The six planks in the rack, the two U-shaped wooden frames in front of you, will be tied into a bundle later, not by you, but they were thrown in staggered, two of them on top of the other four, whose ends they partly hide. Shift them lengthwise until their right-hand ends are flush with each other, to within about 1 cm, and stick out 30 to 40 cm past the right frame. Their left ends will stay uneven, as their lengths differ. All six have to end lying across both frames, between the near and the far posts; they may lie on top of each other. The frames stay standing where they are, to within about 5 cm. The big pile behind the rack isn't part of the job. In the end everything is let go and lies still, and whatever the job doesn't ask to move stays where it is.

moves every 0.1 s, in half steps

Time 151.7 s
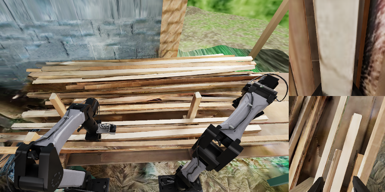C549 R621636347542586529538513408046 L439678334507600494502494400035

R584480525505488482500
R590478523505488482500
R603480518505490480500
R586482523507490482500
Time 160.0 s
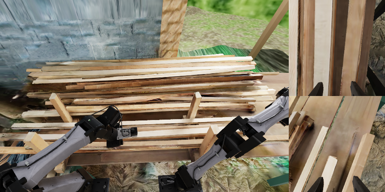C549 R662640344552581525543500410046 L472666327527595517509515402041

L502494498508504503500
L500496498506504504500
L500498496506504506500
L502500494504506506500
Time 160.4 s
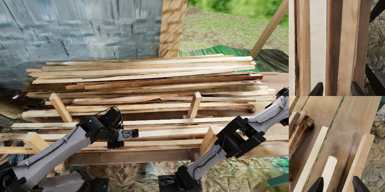C549 R662640344552581525543500410046 L474666325527595516506515401041

L502502492504508506500
L498504496504506506500
L496502498504504506500
L494500502504502506500
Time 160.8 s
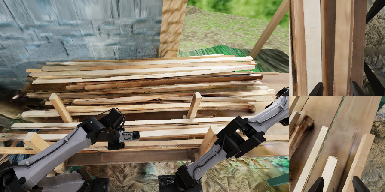C549 R662640344552581525543500410046 L474667324527595515503515401041

L494498504504502504500
L494498504506502504500
L494498504504502504500
L494498504504500504500
L494498504506500504500
L494498504506502504500
L494498504506502504500
L494496506506502504500
L494496506506500504500
L494496506506500504500
L494496506506502504500
L494510500502500506500
L496524496498500508500
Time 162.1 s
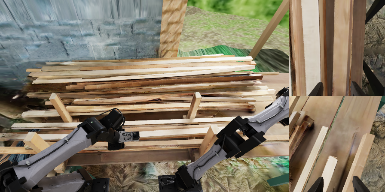C549 R662640344552581525543500410046 L474668323526595514503514401041

L494538496493500512500
L496542500491500517500
L496544506489498517500
L496542506489498517500
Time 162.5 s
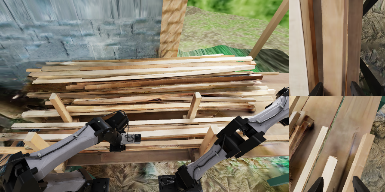C549 R662640344552581525543500410046 L474675322519598506501506400041

L496528506495498512500
L494526504495500512500
L494524504495500512500
L494526504495500512500
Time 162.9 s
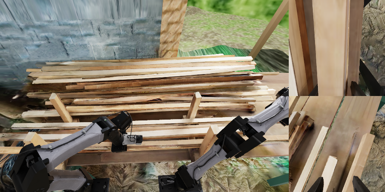C549 R662640344552581525543500410046 L474680322514599500501500400041

L494518504497500510500
L494512504498500508500
L494512502498500508500
L494516502497500510500
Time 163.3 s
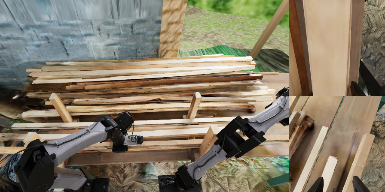C549 R662640344552581525543500410046 L474682322511599498501497400041

L494518502497500510500
L494518502497500510500
L494512502498500508500
L494506502500500508500
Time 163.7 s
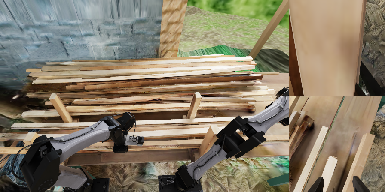C549 R662640344552581525543500410046 L474685322509599495502495400041

L494502502500500506500
L494500502502500506500
L494500502502502506500
L494498502
L494498502
L494498502
L494498502
L494498502
L494498502
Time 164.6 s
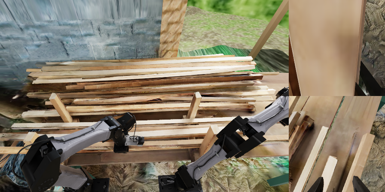C549 R662640344552581525543500410046 L474685322509599495501495400041

L492498504
L494498504
L494498502
L494498502
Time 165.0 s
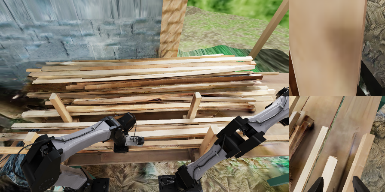C549 R662640344552581525543500410046 L474685322508600495501495400041

L496496502
L496496502500500502492
L496496502500500502492
L496496502500500502484
L496496502500500502484
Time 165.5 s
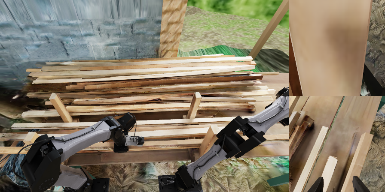C549 R662640344552581525543500410046 L474686322508600496501496400032

L496496502500500502484
L496496502500500502492
L496496502500500502492
L510488501500500502492
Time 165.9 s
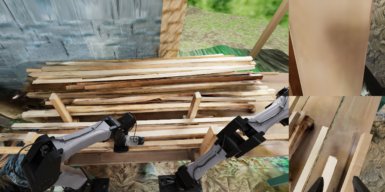C549 R662640344552581525543500410046 L474686322507600495501495400032

L526478500
L538474502
L550472501
L552472505506498496490
